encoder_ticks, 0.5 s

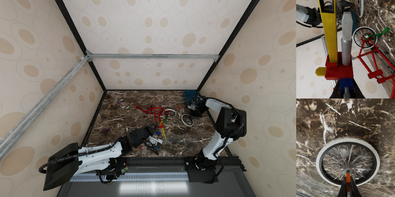R joints -11 110 76 -60 -15 -14, 331 -327 57, -2 27 -96, 2 -96 -27, 6. L joints -63 66 22 34 -15 107, 204 -2 207, 66 -74 -17, 14 34 -93, 13. Camera -55 63 793, 65 -1 -76, -1 -100 1
1920,3298,2912,1361,1878,1893,6,1326,2803,2300,2440,1881,3268,13

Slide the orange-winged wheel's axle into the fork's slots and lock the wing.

1919,3275,2973,1282,1875,1891,0,1326,2803,2300,2440,1881,3268,0
